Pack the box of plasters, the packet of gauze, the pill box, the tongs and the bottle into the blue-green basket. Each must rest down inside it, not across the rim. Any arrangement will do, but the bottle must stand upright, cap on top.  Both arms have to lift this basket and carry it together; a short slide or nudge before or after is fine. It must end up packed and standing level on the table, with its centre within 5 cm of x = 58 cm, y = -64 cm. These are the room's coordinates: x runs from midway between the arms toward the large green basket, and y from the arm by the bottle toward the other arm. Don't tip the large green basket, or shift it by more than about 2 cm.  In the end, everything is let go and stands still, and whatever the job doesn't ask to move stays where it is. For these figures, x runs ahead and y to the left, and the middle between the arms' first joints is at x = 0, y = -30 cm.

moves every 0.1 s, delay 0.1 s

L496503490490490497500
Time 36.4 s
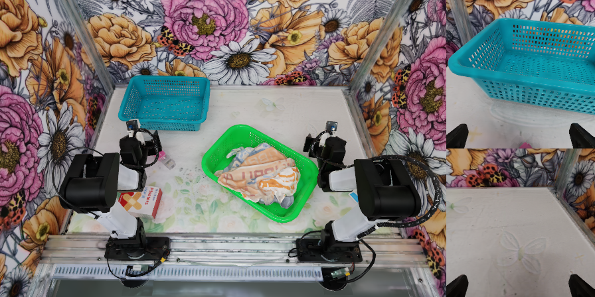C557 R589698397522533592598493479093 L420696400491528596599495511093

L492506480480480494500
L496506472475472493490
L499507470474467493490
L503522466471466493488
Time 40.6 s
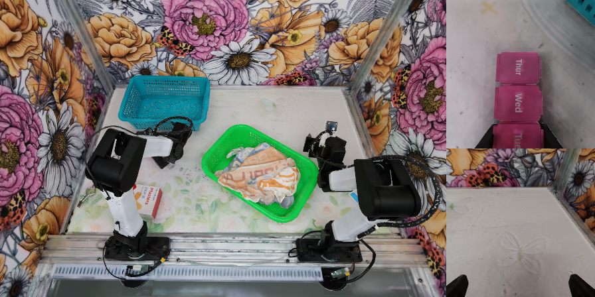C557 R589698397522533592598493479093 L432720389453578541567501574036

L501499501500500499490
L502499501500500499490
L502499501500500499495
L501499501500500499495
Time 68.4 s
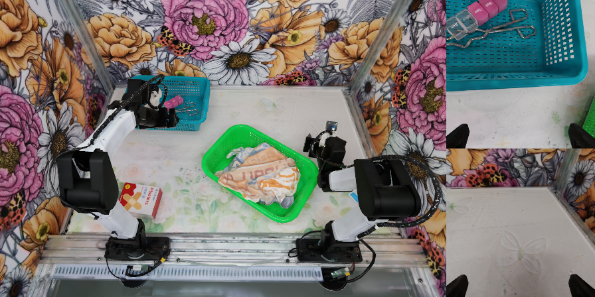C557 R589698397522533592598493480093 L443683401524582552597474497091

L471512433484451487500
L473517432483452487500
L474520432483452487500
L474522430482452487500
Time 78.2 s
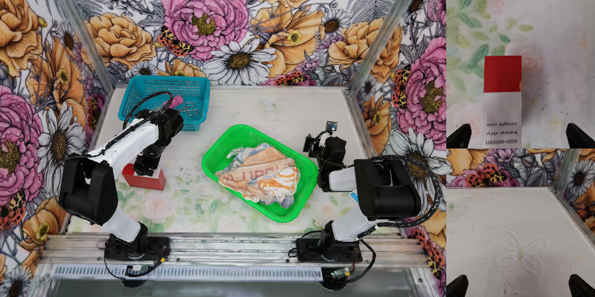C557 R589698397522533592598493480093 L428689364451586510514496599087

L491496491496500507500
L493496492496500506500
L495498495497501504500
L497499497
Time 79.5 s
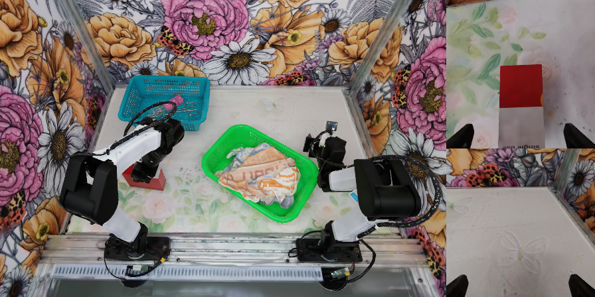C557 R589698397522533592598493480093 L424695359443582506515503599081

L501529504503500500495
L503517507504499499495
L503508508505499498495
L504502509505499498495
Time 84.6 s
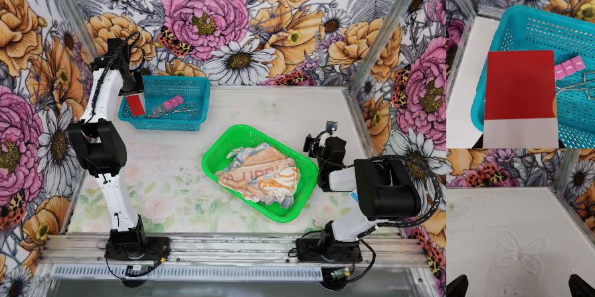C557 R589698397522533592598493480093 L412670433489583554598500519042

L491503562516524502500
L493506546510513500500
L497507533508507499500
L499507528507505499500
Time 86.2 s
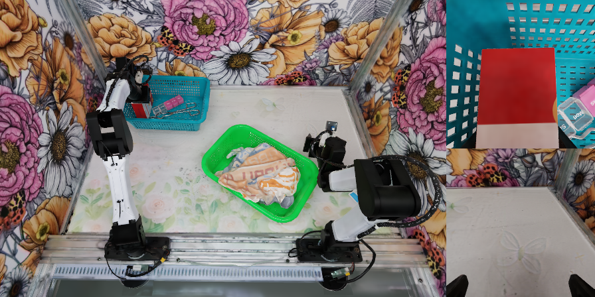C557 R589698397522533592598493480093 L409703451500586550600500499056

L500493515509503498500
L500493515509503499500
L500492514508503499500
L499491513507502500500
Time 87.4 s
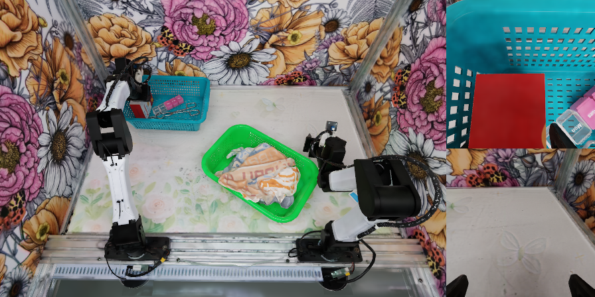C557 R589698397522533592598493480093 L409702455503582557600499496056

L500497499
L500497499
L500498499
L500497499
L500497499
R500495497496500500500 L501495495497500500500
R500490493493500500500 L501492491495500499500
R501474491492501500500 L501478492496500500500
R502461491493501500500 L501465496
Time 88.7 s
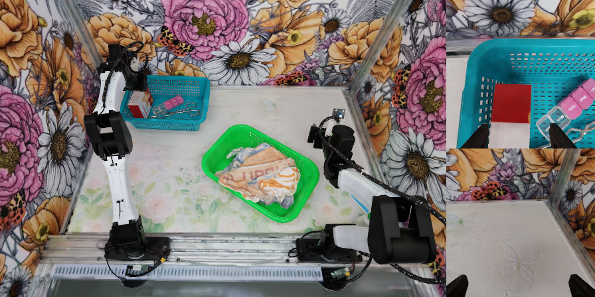C557 R587680395522534592598491480092 L409688454503581558600499496056

R453485500493488476488 L501479489501500498500
R441484503494485472491 L501468487504499497500
R429485505493482469486 L498463476503492486500
R428490505492481468490 L495463468502485475500
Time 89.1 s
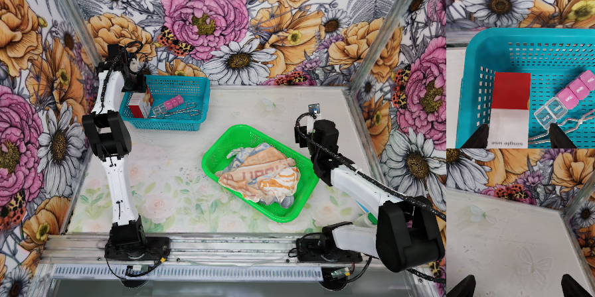C557 R572675395514535593597475495080 L409687451504583556600498496056

R427493505491481467485 L489472459500479465500
R427493504491481466490 L487483453497476459500
R425496504492480466485 L486490451496474456494
R424500504492479466490 L487491454496473454494
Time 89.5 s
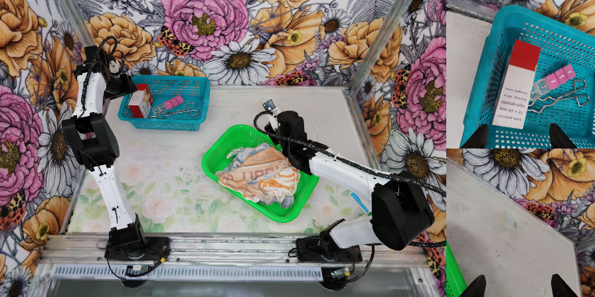C557 R540671399498539592580446525059 L403679435517582555593468519055

R428508502492478465492 L487493457498474456494
R431513502491478464500 L487495461499476458500
R436519501491477464500 L489504466500479463500
R439523501492477464500 L491512472500482467500
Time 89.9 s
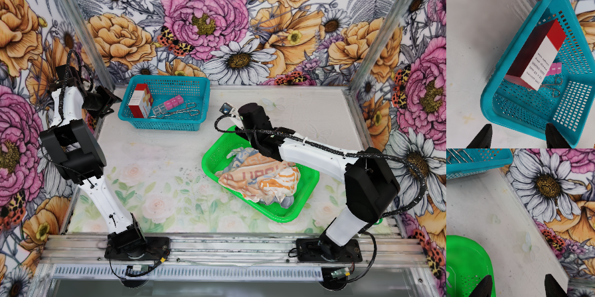C557 R515671401489546588555429544049 L396680420530577556567441545049

R444527499492478466500 L496516479499487475500
R447529498492479467500 L499515485499491482500
R452528498492481471500 L502505494501495489500
R457526497492482473500 L504497499503498494500
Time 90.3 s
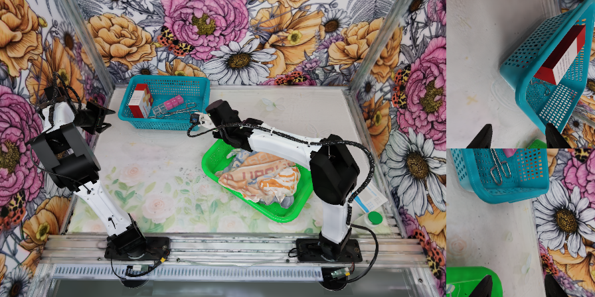C557 R494677403485555582521421557049 L391687411538571559540430559049

R463525497493484477500 L504492502504500496500
R467523497494486479500 L504492502504501497500
R475521497495490485500 L504494500503501497500
R481518498496493490500 L504496500502501497500
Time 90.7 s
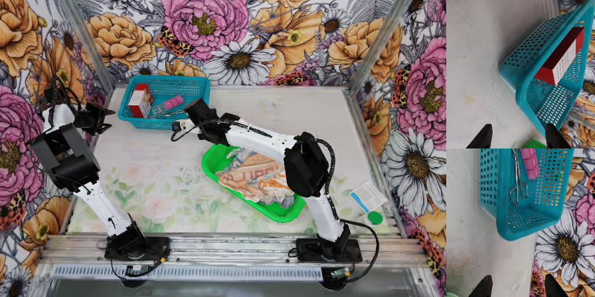C557 R478682405483562577496422562049 L391688410539570560536428560049

R492514497497496493500 L504497499
R497509497497498495500 L502498500
R500506497498499496500 L501499499
R500505497498499496500
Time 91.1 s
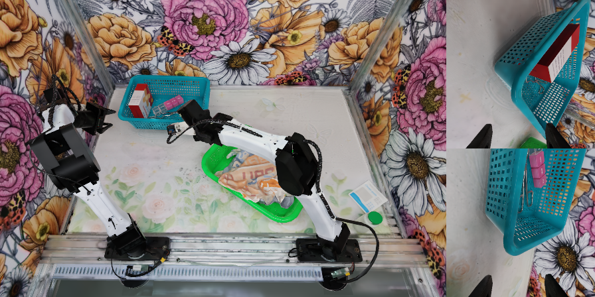C557 R473685405483564575488423563049 L392687411541568561535426558049

R501507496498499496500
R501507496498499496500
R501507497498499497500
R500505498
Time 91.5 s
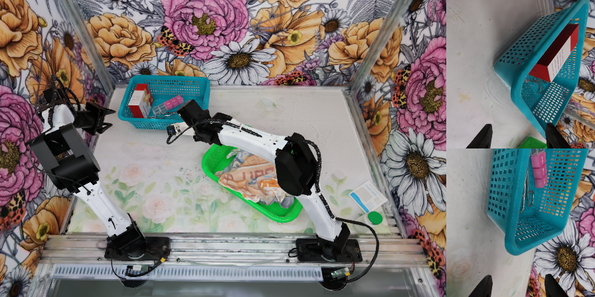C557 R473685405484565575486424563049 L392686410542567561534426558049

R500502499
hold
hold
hold
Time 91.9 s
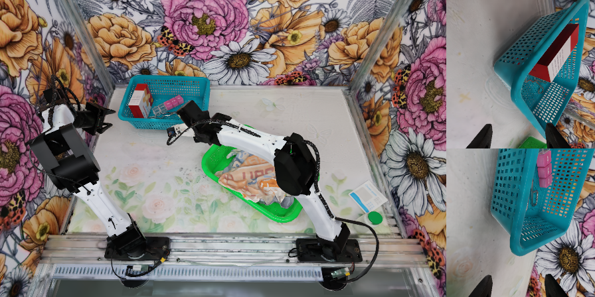C557 R473687404485566574485425564049 L392686410542567561534426558049

R496508507500501500500 L504508506
R492517514500502500500 L507515512
R491523519 L509521517
R494527520500503500500 L510525521499501501500
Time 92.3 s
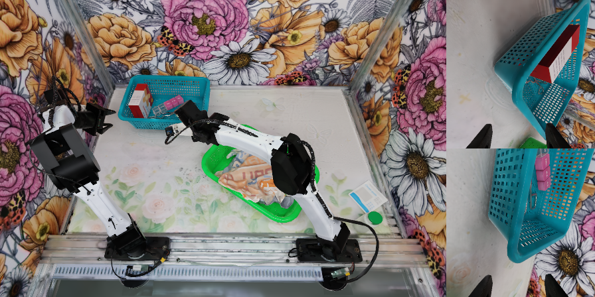C557 R471689406484565574485424564049 L392687411541567562534426558049

R497521519 L510528522
R499512522501503501500 L508531520
R500507524502503502500 L506532518497499500500
R501507524502502502500 L505530517497499500500
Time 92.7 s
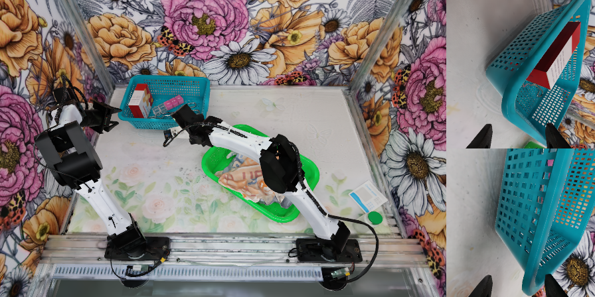C557 R469697409486567573484426565049 L396690415542566562535425556049

R503507517 L506530516497499500500
R503505512 L507531516497499500500
R502500508501501502495 L505527513497499501500
R502497507501501502495 L503523509497499501500
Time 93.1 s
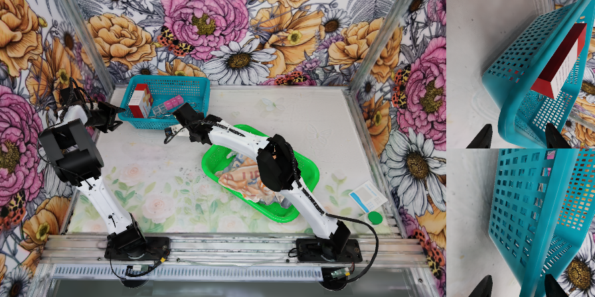C557 R468699414487567573485425565048 L398694419542566562535425556049

R503497507501501502492 L500520506496499501500
R503497507501501502492 L500520505496499500500
R502497506501501502492 L500520504496499500500
R502497505501501501492 L501520504496499500500
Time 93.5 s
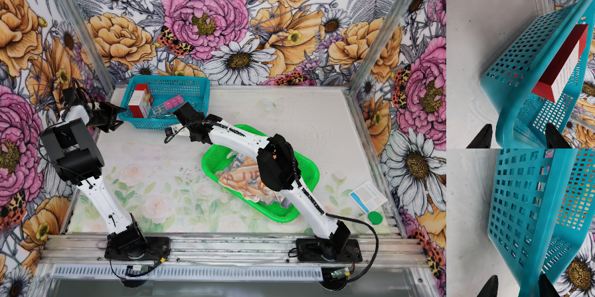C557 R469699415486566573485425565037 L398695420542566563535425556049

R500498503501501501492 L501516504497500500500
R499498501501500501492 L501508503
R499499500500500501492 L500501502
R499499499500500500492 L499497502
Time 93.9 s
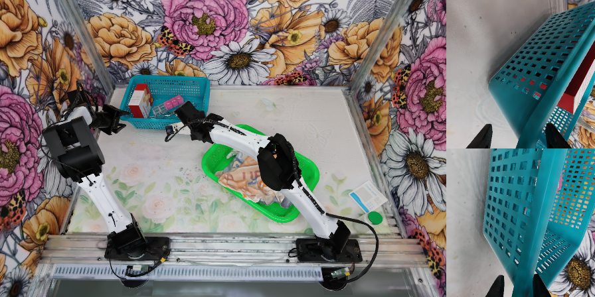C557 R469699416486566574486425564027 L399700420542568560535427559049

R500500499500500500492 L499497502
R500500499500500500492 L499497502
R500500499500500500492 L499497501
R500500499500500500494 L499497501
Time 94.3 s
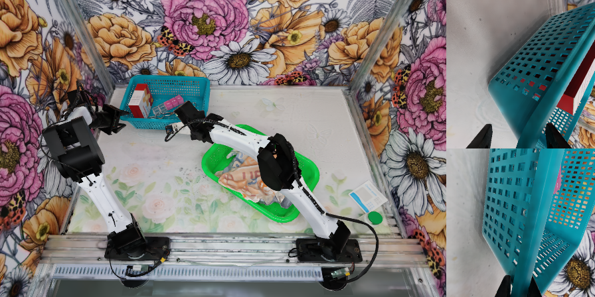C557 R469699416486566574487424564015 L398700421542568560535427558049

R500500499500500500494 L499497501
R501500499500500500495 L500498501
R501500499500500500495
R501500499500500500506 L500500500500500500495
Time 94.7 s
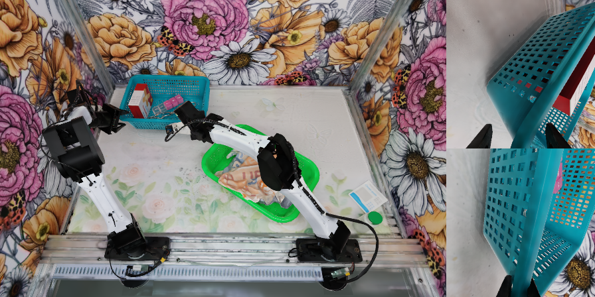C557 R469699416486566574487425564014 L398700421541568561535427558049

L500500500500500500495
L500499500500500500492
L500499500500500500492
L500499500500500500492
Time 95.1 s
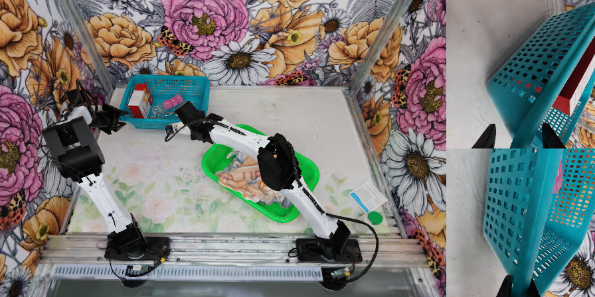C557 R469699416486565574487424564013 L398700421541568561535427558042

L500500500500500500492
L500500499500500500492
L500500499500500500492
L500500499500500500492
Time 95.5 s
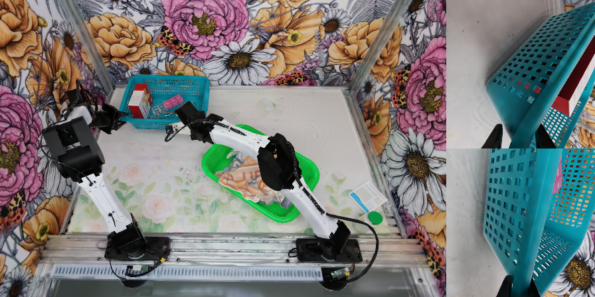C557 R469699416486565574487424564013 L398699421541568561535426558030

L500500499500500500492
L500500500500500500492
L501500500500500500492
L501499500500500499492
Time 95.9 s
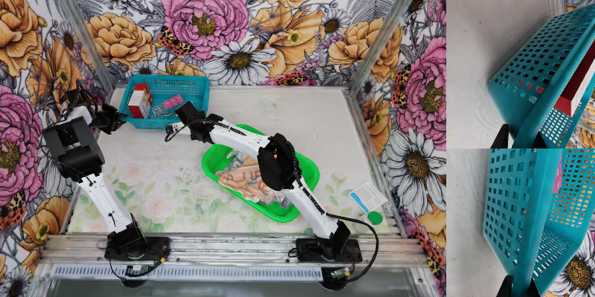C557 R469699416486565574487424564013 L398700421541568560535427559019

L501499500500500499495
L501499500500500499495
L501499500500500499506
hold
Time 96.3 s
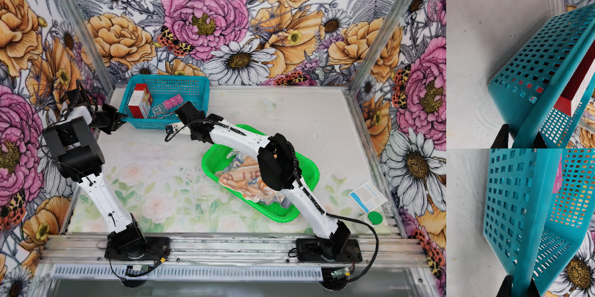C557 R469699416486565574487424564013 L398700421541568560535427558019

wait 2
R502495498499500498500 L502493499
R504490497499500497500 L503487497499500498500
R505479497499500496500 L504477497
R506469498500499497500 L505467497500499498500
R510457502 L510454501501498499500
R514448505503498500500 L514443506503497500500
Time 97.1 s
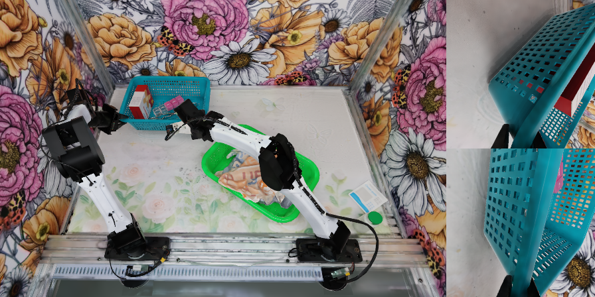C557 R470697415487568572485426566013 L399699419542570557534429562018

R524436509505498502500 L525431510506497501500
R530427513507497504500 L533422514508496503506
R539424516509495504500 L542424515509495504500
R544428517509494505500 L547429516509494504500
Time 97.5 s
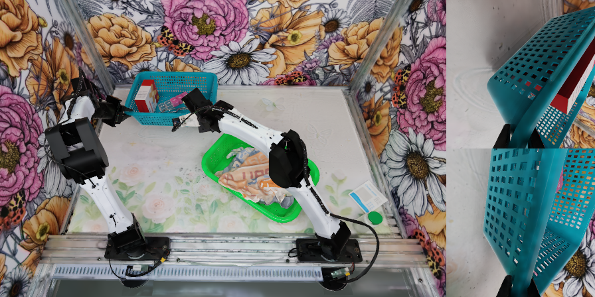C557 R479687416488570570484429569013 L408688421543571556531431565016

R548439518509493505500 L552440515509493504500
R548447519509492505500 L552447515509492504500
R549454520510491506500 L552453515510491505500
R549457521511491506500 L553456516512491505500
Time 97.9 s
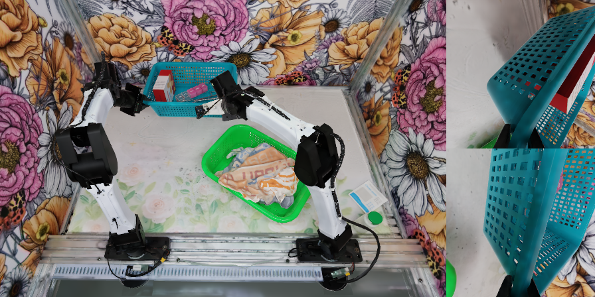C557 R498677418487572569483430570013 L426678422542572555531431566016

R551460520512491505500 L554460516513490504500
R551461521513490505500 L554462516513490503500
R551463520514490504500 L554465514513490503500
R550465519514490504500 L554466514513490502500
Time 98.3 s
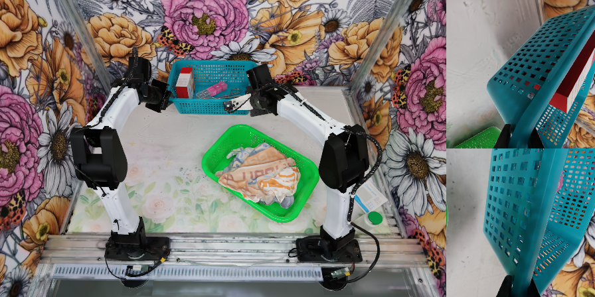C557 R523675420485573566483432571013 L452675423539574555532433567016

R550464519515491504500 L554467515514491502500
R551463519516492504500 L555467516514492501500
R552464519517494504500 L556469519514494500506
R554467517517496503500 L558474521513495499500
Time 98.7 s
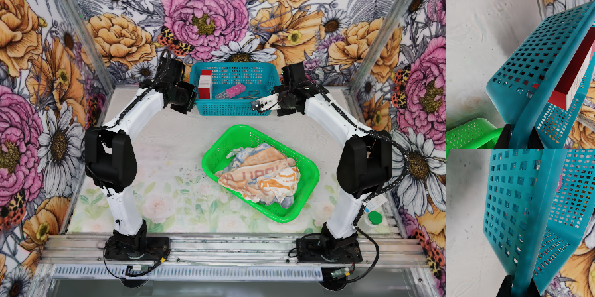C557 R545675420482574564482433572013 L473673420536575556534434567015

R553471514517498502500 L557481522512497499500
R552474512517498502500 L556484521512498499500
R550475511517498501500 L555485520512498499500
R550475511517498501500 L554485519512498498500
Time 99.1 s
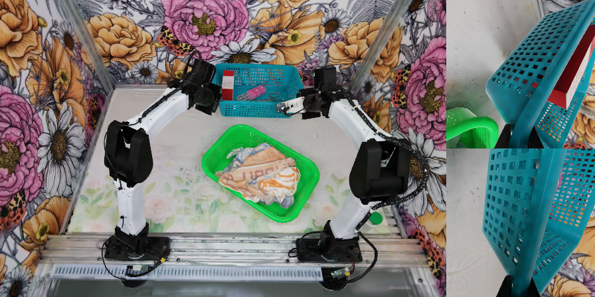C557 R564677418484574565485433573013 L492675420538575555537434565015

R550475510518498501500 L554486518512498498500
R550477509518498501500 L554488516511498498500
R550481508518498500500 L554491515511498498500
R549483508518497500500 L554494514510497498500
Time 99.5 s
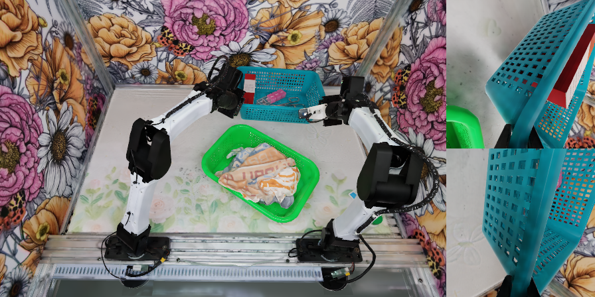C557 R586682413488573567490432573013 L515679419542574553541433561015

R548487508518497499500 L552499513510497497500
R547489509517497498500 L551501512510497497500
R542492510517496498500 L545504512510497497500
R539496513517496498500 L542505514510497497500
